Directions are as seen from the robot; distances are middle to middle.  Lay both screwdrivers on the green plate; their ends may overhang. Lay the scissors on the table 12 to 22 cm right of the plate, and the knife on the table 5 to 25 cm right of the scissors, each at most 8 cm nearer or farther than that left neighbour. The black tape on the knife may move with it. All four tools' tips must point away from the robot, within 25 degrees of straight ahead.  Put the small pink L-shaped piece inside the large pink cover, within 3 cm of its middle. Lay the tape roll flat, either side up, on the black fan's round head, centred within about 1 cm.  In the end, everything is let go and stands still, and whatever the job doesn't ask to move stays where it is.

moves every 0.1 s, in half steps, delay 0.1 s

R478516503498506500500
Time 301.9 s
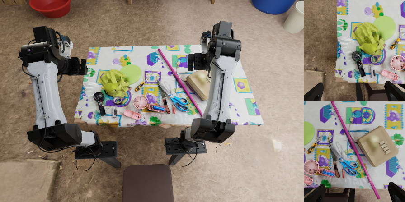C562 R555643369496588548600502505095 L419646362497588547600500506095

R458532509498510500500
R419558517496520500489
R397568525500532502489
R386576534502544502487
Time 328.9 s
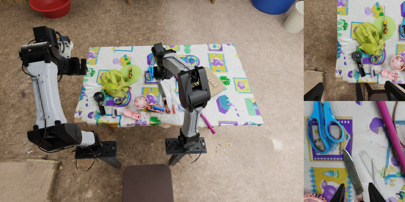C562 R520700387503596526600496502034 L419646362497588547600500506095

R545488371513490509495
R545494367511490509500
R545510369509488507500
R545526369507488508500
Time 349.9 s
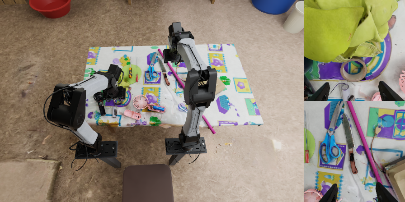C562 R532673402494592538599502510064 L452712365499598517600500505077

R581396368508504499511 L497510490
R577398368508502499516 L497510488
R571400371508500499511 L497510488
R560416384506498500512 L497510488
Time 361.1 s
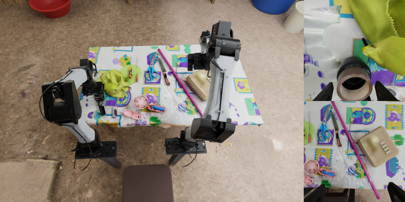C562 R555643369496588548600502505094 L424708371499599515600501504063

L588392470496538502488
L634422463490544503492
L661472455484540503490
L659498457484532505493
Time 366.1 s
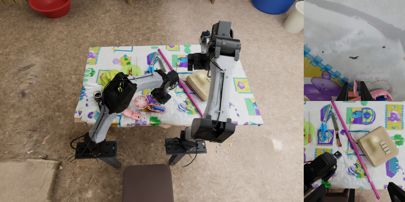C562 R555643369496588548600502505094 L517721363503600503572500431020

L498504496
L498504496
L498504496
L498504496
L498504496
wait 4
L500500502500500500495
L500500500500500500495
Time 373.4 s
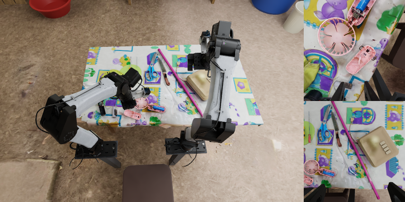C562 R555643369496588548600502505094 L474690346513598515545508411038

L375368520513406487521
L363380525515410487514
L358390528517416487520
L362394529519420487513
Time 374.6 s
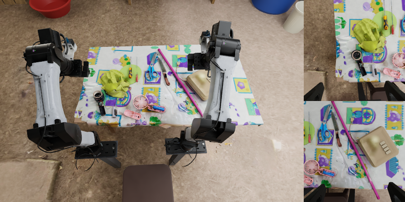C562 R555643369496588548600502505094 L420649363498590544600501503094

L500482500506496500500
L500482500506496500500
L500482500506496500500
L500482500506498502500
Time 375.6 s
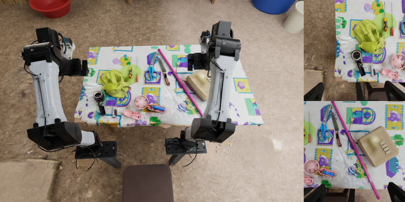C562 R555643369496588548600502505094 L420648363498589545600500505094

L498490500
L500494500
L500494500
L500494498
L500494500
L500494500
L500494500
L500494498
L500494500
L500494500
L500494500
L500496498
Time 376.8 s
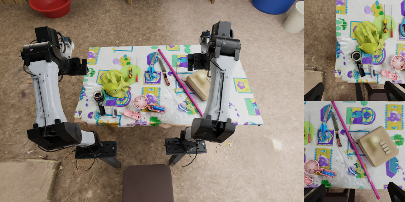C562 R555643369496588548600502505094 L420647363498589546600500505094

L500496498
L500496498
L500496498
L500496498
L500496498
L500496498
L500496498
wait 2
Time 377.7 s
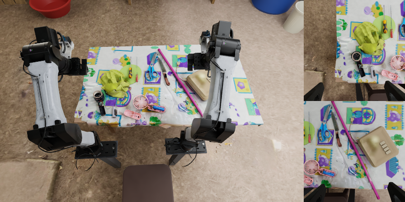C562 R555643369496588548600502505094 L420647363498589546600500505094

done
